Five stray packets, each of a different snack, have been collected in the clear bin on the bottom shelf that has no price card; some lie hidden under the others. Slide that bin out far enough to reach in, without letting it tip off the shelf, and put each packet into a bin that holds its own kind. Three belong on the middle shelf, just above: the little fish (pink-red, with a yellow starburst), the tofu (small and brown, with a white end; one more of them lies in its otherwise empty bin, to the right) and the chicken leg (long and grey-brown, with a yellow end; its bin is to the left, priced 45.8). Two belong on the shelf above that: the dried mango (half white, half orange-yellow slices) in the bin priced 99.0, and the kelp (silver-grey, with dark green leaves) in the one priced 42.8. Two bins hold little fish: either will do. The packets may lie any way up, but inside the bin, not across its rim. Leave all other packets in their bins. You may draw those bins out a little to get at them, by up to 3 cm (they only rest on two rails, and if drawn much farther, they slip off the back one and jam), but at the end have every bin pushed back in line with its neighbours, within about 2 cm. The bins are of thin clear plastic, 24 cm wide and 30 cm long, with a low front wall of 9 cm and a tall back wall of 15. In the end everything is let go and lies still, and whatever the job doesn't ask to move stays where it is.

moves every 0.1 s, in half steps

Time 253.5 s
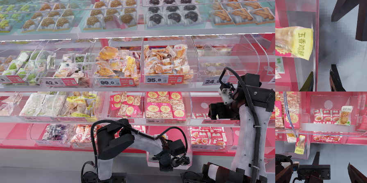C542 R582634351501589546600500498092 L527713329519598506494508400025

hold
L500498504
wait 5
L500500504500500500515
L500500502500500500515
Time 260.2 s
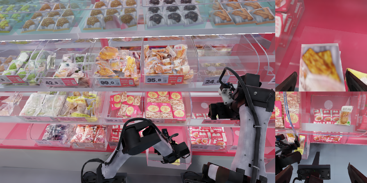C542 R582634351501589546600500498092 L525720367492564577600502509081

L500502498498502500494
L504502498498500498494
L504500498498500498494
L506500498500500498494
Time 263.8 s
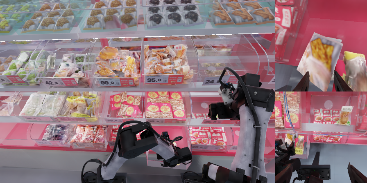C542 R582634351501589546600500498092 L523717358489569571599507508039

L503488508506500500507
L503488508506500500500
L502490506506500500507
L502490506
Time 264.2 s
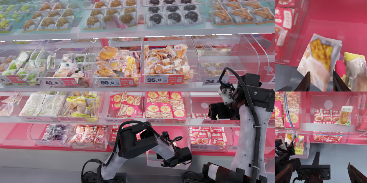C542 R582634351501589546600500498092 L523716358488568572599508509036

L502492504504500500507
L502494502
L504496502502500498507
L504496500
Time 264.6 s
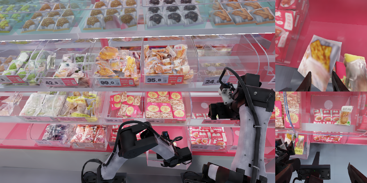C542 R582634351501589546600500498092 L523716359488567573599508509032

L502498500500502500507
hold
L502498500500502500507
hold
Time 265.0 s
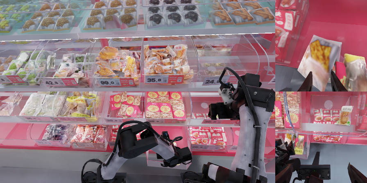C542 R582634351501589546600500498092 L523716359488567574599508509029

L502498500500500500507
hold
L502498500500500500507
hold
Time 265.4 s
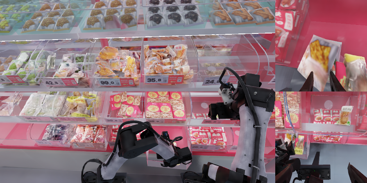C542 R582634351501589546600500498092 L523716359488567574599508509025

L502498500500500500507
hold
L502498500500500498507
hold
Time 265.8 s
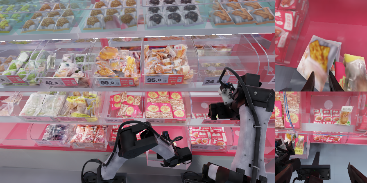C542 R582634351501589546600500498092 L523716359488567574599508509022

L500500498500500500507
hold
L502500500500500500507
L502500500
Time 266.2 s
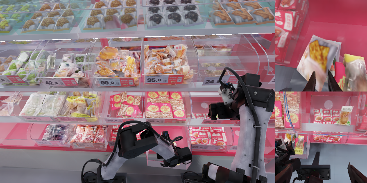C542 R582634351501589546600500498092 L523716359488567574599508509018

L502500500500500498507
hold
L500500498498500500507
hold
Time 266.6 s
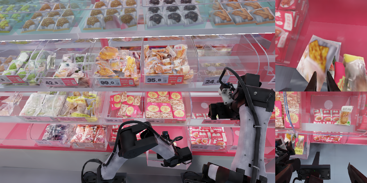C542 R582634351501589546600500498092 L523716359488567574599508509015

L500500498500500500507
hold
L500500500500500500507
hold
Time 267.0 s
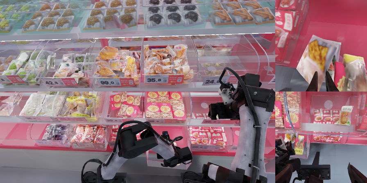C542 R582634351501589546600500498092 L523716359488567574599508509011

L500500500500500500507
hold
L500500500500500500507
hold
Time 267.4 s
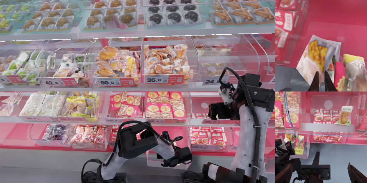C542 R582634351501589546600500498092 L523716359488567574599508509008

L500500500500500500507
hold
L500500500500500500507
hold
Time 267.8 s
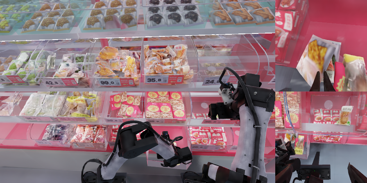C542 R582634351501589546600500498092 L523716359488567574599508509004

L500500500500500500507
hold
L500500500500500500507
hold
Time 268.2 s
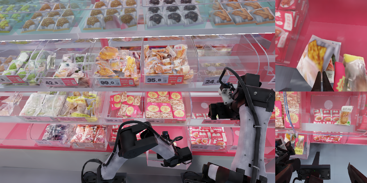C542 R582634351501589546600500498092 L523716359488567574599508509001

L500500500500500500507
hold
L500500500500500500507
hold
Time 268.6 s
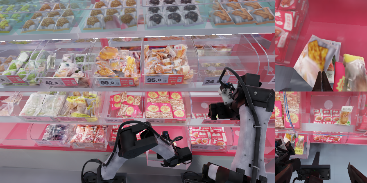C542 R582634351501589546600500498092 L523716359488567574599508509000

hold
L496490496490506495500
L489478493479512489500
L481480483461520491500
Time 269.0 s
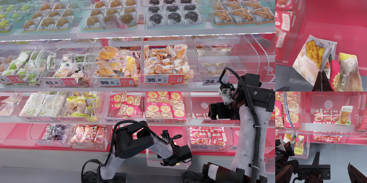C542 R582634351501589546600500498092 L525712358495570571600502505000

L468494476448524496500
L462524469438526504500
L459544457431528511500
L462552451433528513500
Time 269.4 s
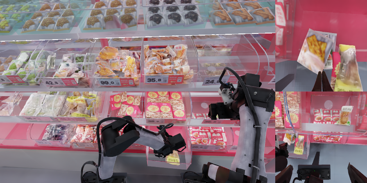C542 R582634351501589546600500498092 L521710356502587550600501495000

L468546448437526511500
L479534457448522504500
L488524467460516501500
L492514478472512498500
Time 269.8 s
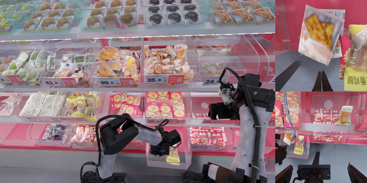C542 R582634351501589546600500498092 L518715350502596528599503486000

L495510482480508499500
L495508490486504499500
L496506494490502499500
L496504498492500499500
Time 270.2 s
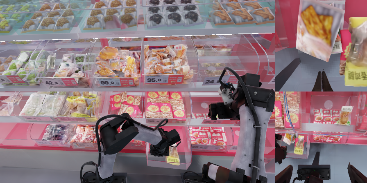C542 R582634351501589546600500498092 L518715349502597524599502483000

L496504500494500500500
L496504500
L496504502
L498502502
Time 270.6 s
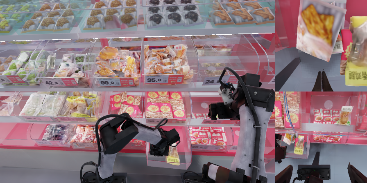C542 R582634351501589546600500498092 L517715349502597522599501483000

hold
hold
hold
hold
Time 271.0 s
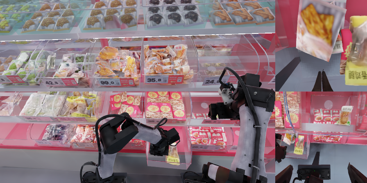C542 R582634351501589546600500498092 L517715349503598521599501483000

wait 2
L485538489490500507500
L471572480483500513500
L468586478481500513500
L472582478483500509500
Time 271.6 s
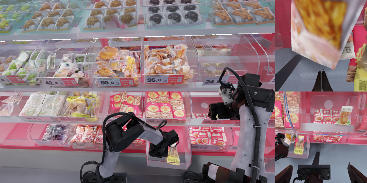C542 R582634351501589546600500498092 L516723348499599516599503483000

L481556483492498505500
L481540485500496506500
L489524493508494505500
L496516502512490503500
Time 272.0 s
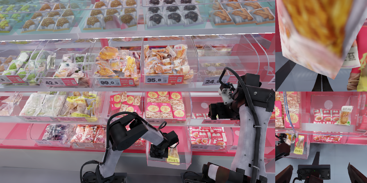C542 R582634351501589546600500498092 L517726349501599516599502485000

L500514504516488503500
L506514506516486505500
L508514505516486505500
L515510507518486503500
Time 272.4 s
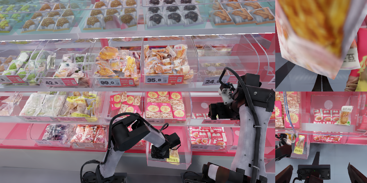C542 R582634351501589546600500498092 L519727350499598521599503490000

L517506511518486503500
L519506515520486501500
L523496518522484498500
L524486520522484496500
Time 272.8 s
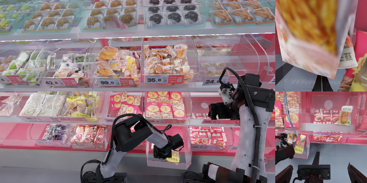C542 R582634351501589546600500498092 L522726352499596528600503496000

L526484520522486494500
L521488515522486496500
L515498507518490501500
L512502505514492501500
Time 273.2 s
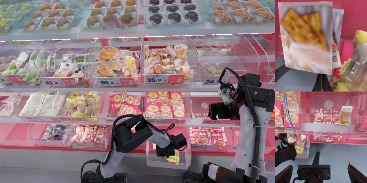C542 R582634351501589546600500498092 L526724355500593536600500501000

L504506502510494503500
L498508500508494503500
L498508498506496504500
L498508496506498504500
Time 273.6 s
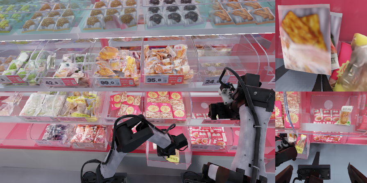C542 R582634351501589546600500498092 L527724355499593538600500502000

L498508494506498504500
L498506496
L498504496
L498504498
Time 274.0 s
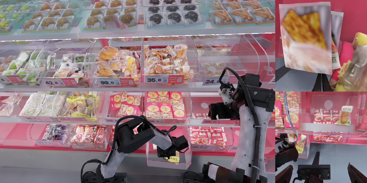C542 R582634351501589546600500498092 L526724355498592540600501503000

hold
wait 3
L502500502502498500500
L506498506506496502500
L511496511510494501500
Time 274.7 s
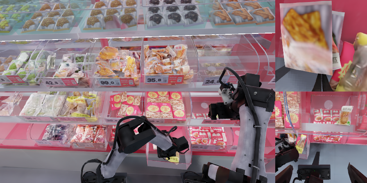C542 R582634351501589546600500498092 L527725355497591542600502504000

L515490515514492501500
L513488515512492499500
L511490511510494499500
L507492510508496499500
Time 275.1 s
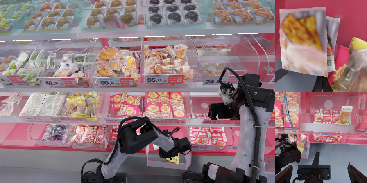C542 R582634351501589546600500498092 L528724356496588546600501507000

L505492508
L506464502506494496514
L510438497509488491507
L508432499519482489519
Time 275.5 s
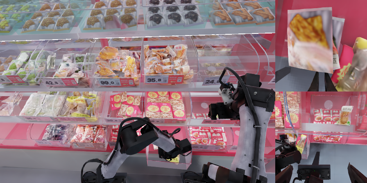C542 R582634351501589546600500498092 L527723355491587548599504510012

L509428507529476484517
L503430520535472483536
L496434528539468483527
L496442532539470483537
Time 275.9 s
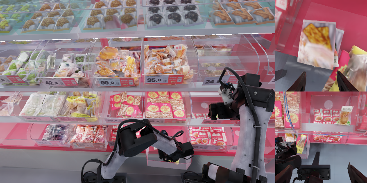C542 R582634351501589546600500498092 L525718356487580559597499522058

L496448532539472483526
L498456528531476486522
L498464524525482490511
L501472518517486491509
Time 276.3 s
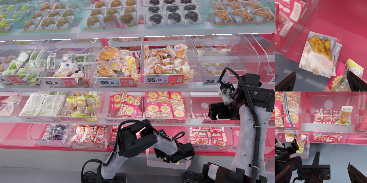C542 R582634351501589546600500498092 L524713360484571569594490532088

L501480514514492495505
L501486508508494497500
L500488506506498500500
L502492504
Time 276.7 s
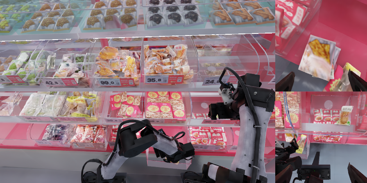C542 R582634351501589546600500498092 L524712361483568571593487534091

L502492504
L502494502
L502496502
hold
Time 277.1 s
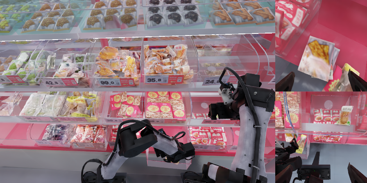C542 R582634351501589546600500498092 L525711361484568572593486534091

hold
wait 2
L489508511498504496500
L476514524496508494500
L464536527494510502500
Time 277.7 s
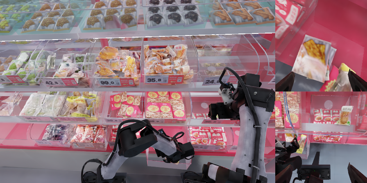C542 R582634351501589546600500498092 L526713363488568573593481532091

L458546527491510509500
L469544520491510509500
L469548512491508513500
L467550508491506515500
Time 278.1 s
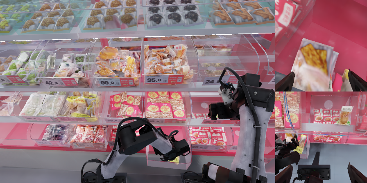C542 R582634351501589546600500498092 L525717367491568573594481529091

L464550507491504513500
L468542502491504511500
L474536496491504509500
L475530494491504509500
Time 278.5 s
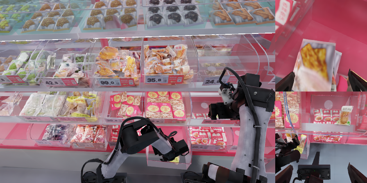C542 R582634351501589546600500498092 L524720367491568573595483527091

L473528494493502509500
L473528494492502507500
L473528494492500507500
L473526494492500507500
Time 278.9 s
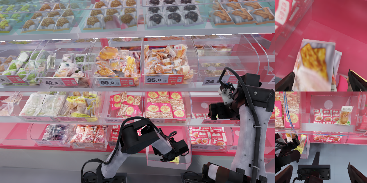C542 R582634351501589546600500498092 L524721367492568573595483527091

L473526494492500507500
L476524496492500507500
L484518495492500505500
L492512497494500500500
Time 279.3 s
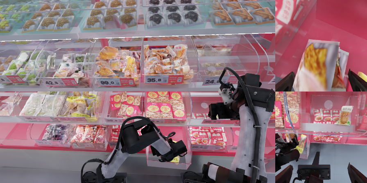C542 R582634351501589546600500498092 L521723367489569572595486527091

L498508496
L500506496
L502502498
hold
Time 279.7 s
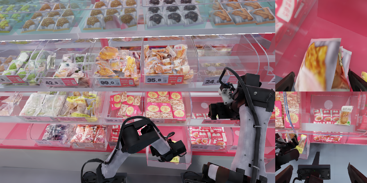C542 R582634351501589546600500498092 L521724367489570571595487528091

hold
L504498500
L504498500
L502496500
hold
L502496500
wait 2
L506482506505502508496
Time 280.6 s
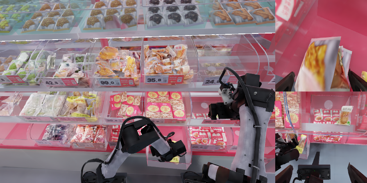C542 R582634351501589546600500498092 L521724367489571570595487528090

L513466507509504515500
L507462508510510527494
L509458509514514531494
L505462512515520535494
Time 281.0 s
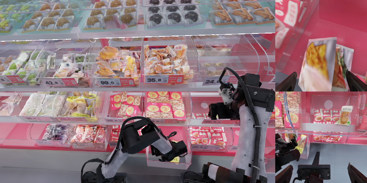C542 R582634351501589546600500498092 L519722366483569570597500524082

L505466514515524537494
L503468516513526539494
L503468516511526541494
L503470516511526539494
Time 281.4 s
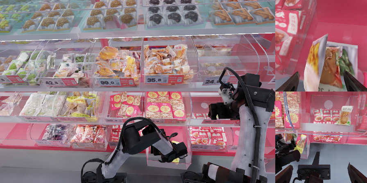C542 R582634351501589546600500498092 L517721366479566572598517513073

L507470516511526537494
L507470516512524533494
L507472514512520529494
L509474511512516521494
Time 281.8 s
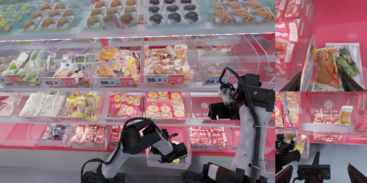C542 R582634351501589546600500498092 L516720367477563574595530504064

L509476509509512517494
L509476509511508513494
L509476511511506509494
L509476511513506507494
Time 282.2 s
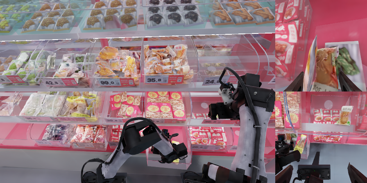C542 R582634351501589546600500498092 L516720366477563575594533501056

L509476511513504507494
L507478512511504507494
L503482512510502505494
L499490508506500502494
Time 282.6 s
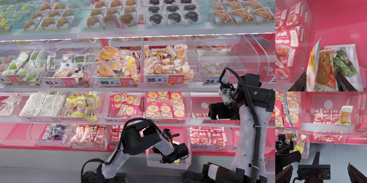C542 R582634351501589546600500498092 L517718367478559578593536500048

L498494504504498500494
L500498502502498500494
L500500500500498498494
L504504500498498496494
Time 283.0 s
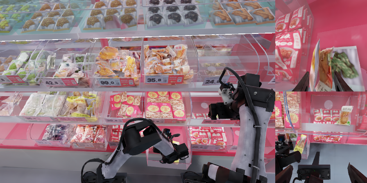C542 R582634351501589546600500498092 L517717368477557579593538500039

L504506498498500496494
L504506498496500496494
L502506498496500496494
L502506496496500496494
